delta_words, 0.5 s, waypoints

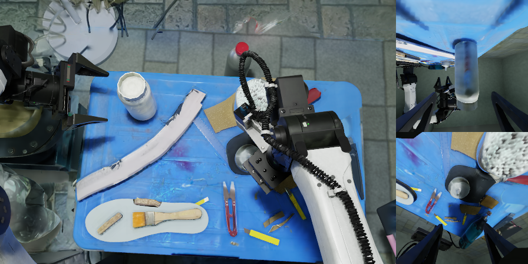R 145 705 82, 1 100 -3, 78 2 63, 72. L -195 709 218, 85 53 2, -2 0 100, 93. Camera 826, 0 98 20, 100 0 0

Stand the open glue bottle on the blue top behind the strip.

R right 11 up 30 near 11 tipaway 1 close 1 L down 2 cw 1 open 1
